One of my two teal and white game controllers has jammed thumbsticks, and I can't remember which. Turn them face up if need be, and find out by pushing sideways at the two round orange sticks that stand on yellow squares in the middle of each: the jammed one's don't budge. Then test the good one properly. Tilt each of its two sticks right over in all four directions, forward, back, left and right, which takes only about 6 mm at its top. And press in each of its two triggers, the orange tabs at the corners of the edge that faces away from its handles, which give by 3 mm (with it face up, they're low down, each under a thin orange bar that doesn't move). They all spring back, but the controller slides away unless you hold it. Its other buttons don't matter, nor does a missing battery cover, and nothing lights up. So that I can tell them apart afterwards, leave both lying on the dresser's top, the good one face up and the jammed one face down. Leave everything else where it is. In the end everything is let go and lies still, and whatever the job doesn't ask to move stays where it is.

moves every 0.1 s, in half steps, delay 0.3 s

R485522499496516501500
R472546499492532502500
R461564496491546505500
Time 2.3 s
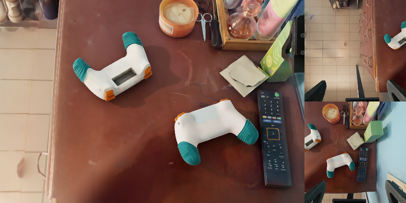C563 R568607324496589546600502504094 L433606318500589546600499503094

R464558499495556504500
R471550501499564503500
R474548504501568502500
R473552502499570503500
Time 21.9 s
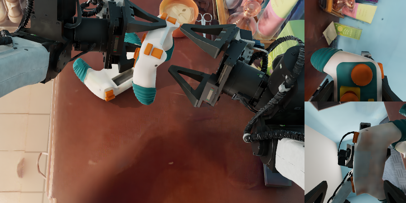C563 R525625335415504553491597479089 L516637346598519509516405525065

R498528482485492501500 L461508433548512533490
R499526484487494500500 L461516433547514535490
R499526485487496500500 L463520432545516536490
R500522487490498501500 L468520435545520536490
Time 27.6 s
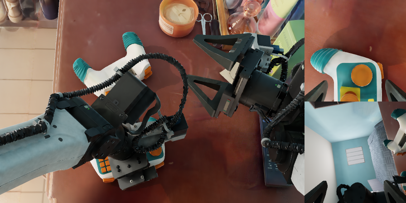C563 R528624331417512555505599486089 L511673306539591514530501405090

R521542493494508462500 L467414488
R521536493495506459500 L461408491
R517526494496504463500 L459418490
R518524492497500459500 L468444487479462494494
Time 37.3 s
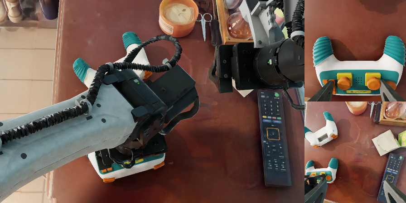C563 R547631329478589539597515519089 L503666306495599513595501530071

L506446506
L506448504
L497462499
L489480491497498503460
L489484491497498503460
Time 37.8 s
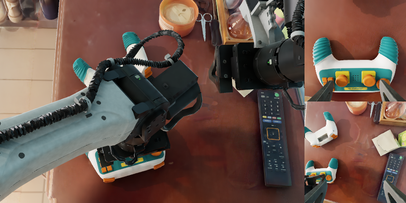C563 R547631329478589539597515519089 L505662308497599515595499530071

L494484494498498501460
L494484496498498501473
L497484497500500500483
L499486498
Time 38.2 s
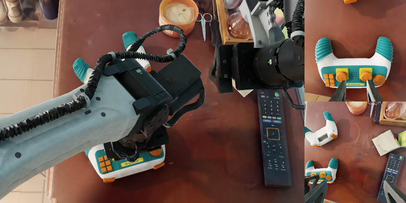C563 R547631329478589539597515519089 L504661307495599514595501530023

L499490498
L500492500
L503492501
L503502501
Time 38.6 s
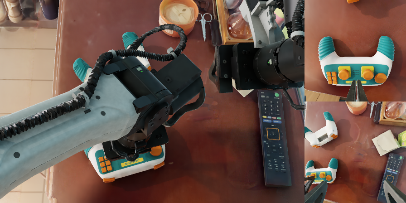C563 R547631329478589539597515519089 L504660306494599513595502530002

L503514501
L503522501
L503524501
L501530502
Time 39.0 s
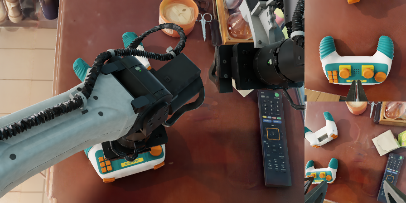C563 R547631329478589539597515519089 L504659306495599513595501530002

L500536500
L499540498
L500540500
L501534502
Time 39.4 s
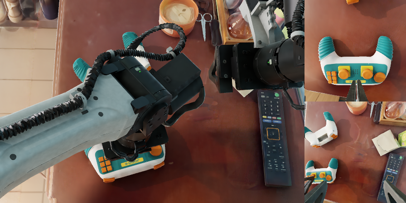C563 R547631329478589539597515519089 L504660306495599514595501530002

L503530501
L503528501
L500528500
L499528498
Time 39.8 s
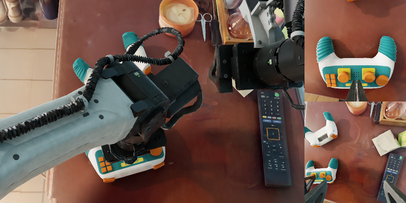C563 R547631329478589539597515519089 L504662306496599514595500530002

L497528499
L497524499
L500516500
L501512502
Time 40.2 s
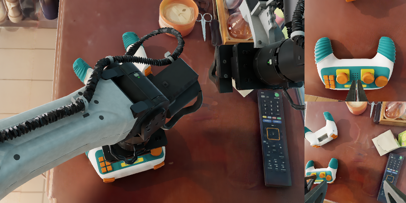C563 R547631329478589539597515519089 L504663306496599514595500530002

L500510500
L499506498
L497502499
hold
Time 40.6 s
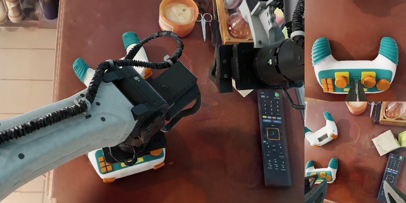C563 R547631329478589539597515519089 L504665307496599514595500530002

hold
L499500498498500501531
L497500499498500501531
L499500498498500501516
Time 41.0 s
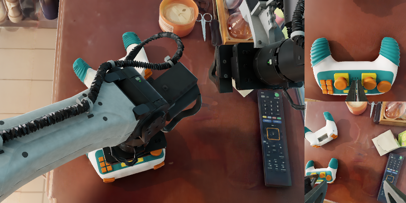C563 R547631329478589539597515519089 L504665307495599514595500530009

hold
hold
hold
hold
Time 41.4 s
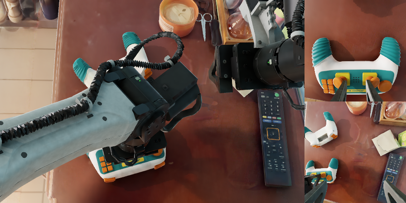C563 R547631329478589539597515519089 L504665307496599514595500530030

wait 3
L498502501500500500484
L498502501500500500484
L498500501500500500490
L499494503
L499492503
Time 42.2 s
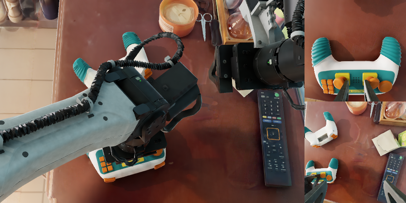C563 R547631329478589539597515519089 L504666306495599512595501530015

L499494503
L499476503
L499460503
L494452500502500499524
L491444499504500499524
L479452494503500497514
